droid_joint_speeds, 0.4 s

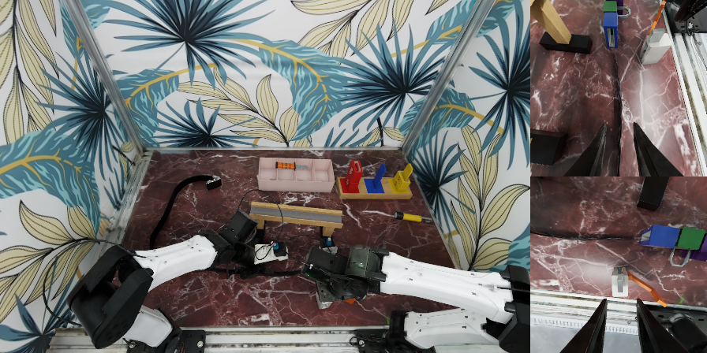R joints 66 70 52 -66 12 58, 113 -127 112, 20 2 -98, 14 -99 1, 35. L joints -41 84 42 -17 28 41, 189 31 71, 0 -66 -76, -100 0 0, 35. Camera -116 55 865, 63 -1 -77, -1 -100 1

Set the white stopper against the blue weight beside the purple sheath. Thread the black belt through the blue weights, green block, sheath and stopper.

[-0.03, 0.08, -0.24, 0.32, 0.00, -0.02, 0.63, 0.00, 0.25, -0.13, 0.33, 0.04, 0.07, 0.62]
